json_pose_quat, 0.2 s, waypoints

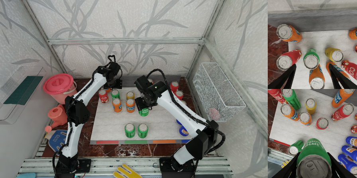R 277 -116 244, 33 12 -94, 33 -94 0, 66. L 480 84 178, 40 -3 -92, -4 -100 2, 80. Camera -130 -57 877, 64 0 -77, -1 -100 -1
{"right": {"position": [0.277, -0.116, 0.244], "rotation": [0.033, -0.970, -0.165, -0.176], "gripper": 0.066}, "left": {"position": [0.480, 0.084, 0.178], "rotation": [0.013, 0.979, -0.017, 0.204], "gripper": 0.080}}

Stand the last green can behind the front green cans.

{"right": {"position": [0.280, -0.114, 0.248], "rotation": [0.034, -0.969, -0.164, -0.184], "gripper": 0.050}, "left": {"position": [0.469, 0.089, 0.171], "rotation": [0.002, 0.984, -0.019, 0.179], "gripper": 0.081}}
